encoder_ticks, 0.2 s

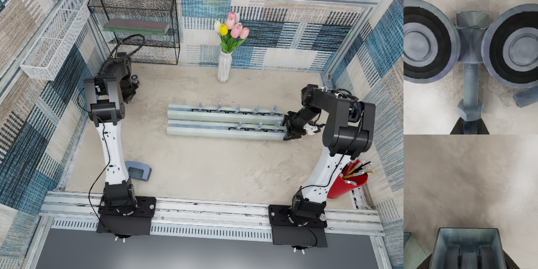R joints -7 112 73 -53 -14 83, 343 -303 25, -1 25 -97, -100 0 1, 55. L joints 9 135 111 -58 -9 -53, 475 410 19, 8 18 -98, 89 -45 -1, 11. Camera -191 41 877, 51 1 -86, 6 -100 2
1970,3320,2881,1448,1886,2989,55,2156,3589,3307,1392,1946,1442,11

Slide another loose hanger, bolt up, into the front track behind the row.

1970,3320,2881,1448,1886,2989,45,2154,3583,3331,1363,1945,1441,0
